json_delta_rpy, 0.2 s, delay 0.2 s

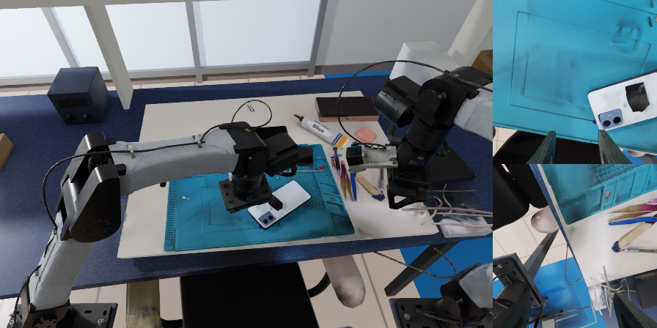R 209 -292 185, -2 -1 -100, 96 -26 -1, 82. L 240 21 87, 22 5 -98, 31 -95 2, 42. Camera -157 19 710, 64 -1 -77, -1 -100 0

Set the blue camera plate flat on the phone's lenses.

{"left": {"position": {"x": 1.1, "y": 10.7, "z": 5.3}, "rotation": {"roll": 1.1, "pitch": -1.7, "yaw": -2.1}, "grip": 0.45}}
